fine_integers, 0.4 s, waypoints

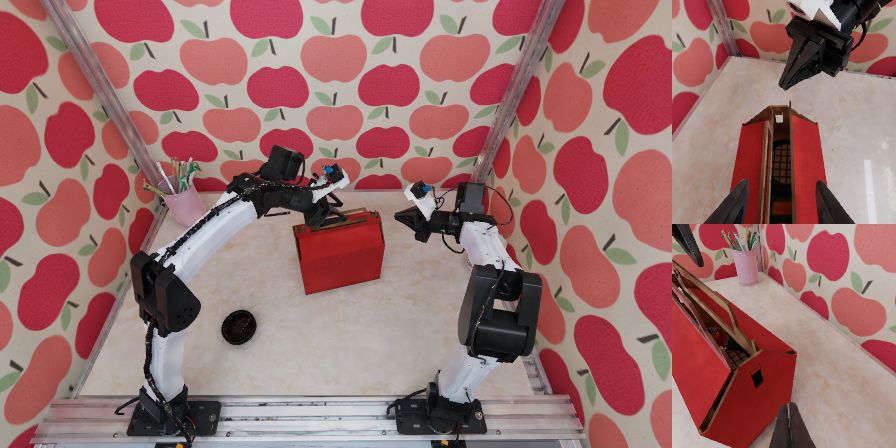R 429 -242 218, 49 80 -36, 85 -52 0, 0. L 397 -85 279, 17 -82 -54, -98 -20 -2, 45. Camera -139 -82 861, 65 1 -76, -1 -100 -2
42904,-24192,21785,-19312,-10858,-13308,0,39663,-8474,27871,17984,-14861,9967,4457

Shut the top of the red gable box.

42937,-24177,21780,-19308,-10817,-13342,0,40230,-9100,23812,18291,-14666,9782,4520
